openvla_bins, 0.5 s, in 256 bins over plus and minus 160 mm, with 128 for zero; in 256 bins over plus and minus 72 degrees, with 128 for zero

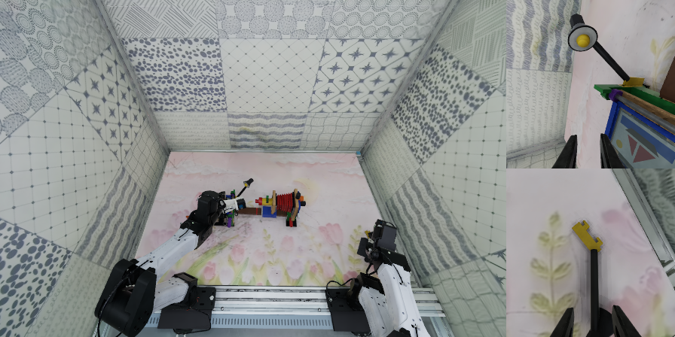R 472 321 820, 37 24 90, 87 25 -43, 34. L -125 117 869, 20 -36 91, 16 93 33, 22. Camera 906, 0 -62 -78

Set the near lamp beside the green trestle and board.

139 125 143 133 130 126 99 128 128 128 128 128 128 65
